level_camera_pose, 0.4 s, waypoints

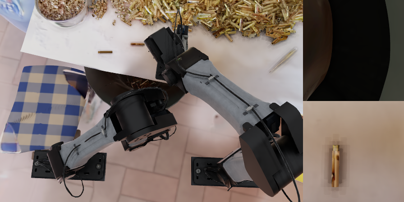R 69 783 284, 6 93 37, 99 0 -15, 37. L -54 1000 221, -8 69 72, 5 72 -69, 92. Camera 854, 0 97 23, 100 0 0
R517696321506593537599500485037 L487750305492569572505572431092

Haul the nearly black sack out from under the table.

R517696321507592538599499485036 L487750306493570572505572431092
